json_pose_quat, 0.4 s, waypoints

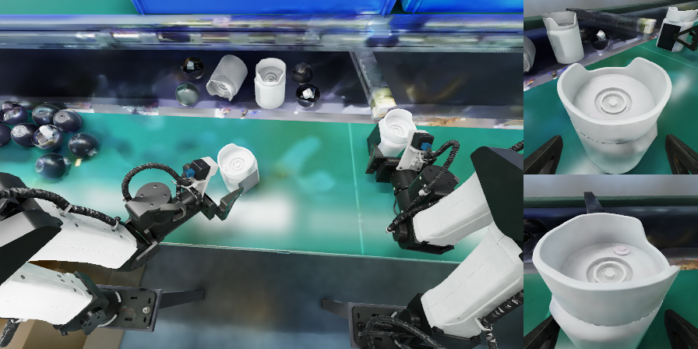R 402 -337 54, 97 -2 -24, -2 -100 0, 93. L 289 81 74, 73 -62 -29, -65 -76 0, 93. Camera 62 -37 601, 42 5 -91, 6 -100 -3
{"right": {"position": [0.402, -0.337, 0.054], "rotation": [0.004, 0.786, -0.008, 0.618], "gripper": 0.093}, "left": {"position": [0.289, 0.081, 0.074], "rotation": [0.206, 0.753, -0.280, 0.559], "gripper": 0.093}}

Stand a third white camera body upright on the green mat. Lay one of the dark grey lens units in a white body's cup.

{"right": {"position": [0.363, -0.322, 0.078], "rotation": [0.009, 0.782, -0.004, 0.624], "gripper": 0.094}, "left": {"position": [0.272, 0.124, 0.118], "rotation": [0.206, 0.758, -0.284, 0.550], "gripper": 0.038}}
